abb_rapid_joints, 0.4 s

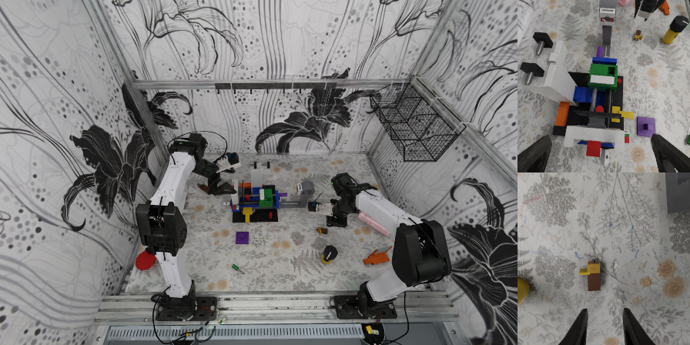R joints 11 91 62 -54 -8 -65, 290 -229 85, 11 15 -98, 97 -24 7, 36. L joints -4 110 109 -80 46 76, 382 158 237, 8 -71 -70, -100 -10 -1, 94. Camera -129 58 895, 64 0 -77, -1 -100 -1
T_ROB_R: MoveAbsJ [10.6,91.4,62.4,-54.1,-7.8,-65.3], vmax, fine, tool0;
T_ROB_R: g_MoveTo 35.8;
T_ROB_L: MoveAbsJ [-4.3,110.3,109.1,-79.7,46.0,76.0], vmax, fine, tool0;
T_ROB_L: g_MoveTo 93.9;

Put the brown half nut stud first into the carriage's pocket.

T_ROB_R: MoveAbsJ [10.3,93.4,60.9,-54.8,-7.2,-67.5], vmax, fine, tool0;
T_ROB_R: g_MoveTo 35.4;
T_ROB_L: MoveAbsJ [-4.3,110.6,109.4,-79.9,45.7,76.1], vmax, fine, tool0;
T_ROB_L: g_MoveTo 94.5;
